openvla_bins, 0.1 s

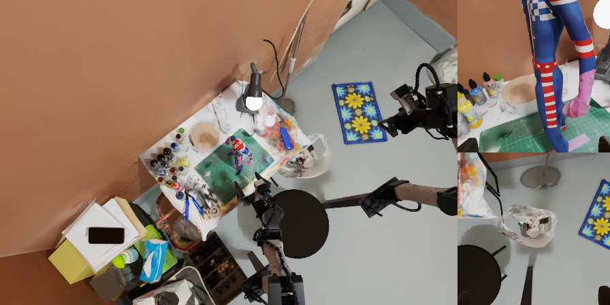R 571 -124 928, -26 -16 95, 85 -51 14, 94. L 69 103 1013, -45 -84 31, 88 -37 29, 86. Camera 1185, 0 -24 -97

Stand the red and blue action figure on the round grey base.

128 128 128 128 128 128 255 122 130 128 129 134 140 233
